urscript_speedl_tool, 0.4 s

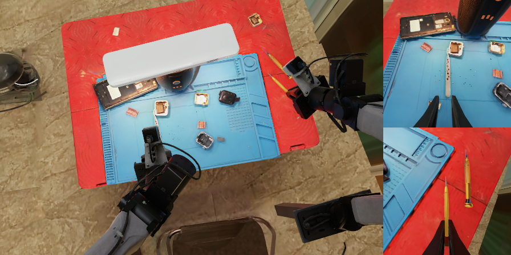R 273 804 281, -38 82 42, 75 1 67, 8. L -84 777 117, -11 72 68, 99 -2 17, 22. Camera 817, 0 97 22, 100 0 0

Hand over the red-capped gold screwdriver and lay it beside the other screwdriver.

speedl(in_tool([0.000, 0.001, 0.000, 0.00, 0.00, 0.00]), a=5) # right
rq_move(249) # right
speedl(in_tool([-0.001, 0.000, 0.001, 0.01, 0.01, 0.01]), a=5) # left
rq_move(190) # left
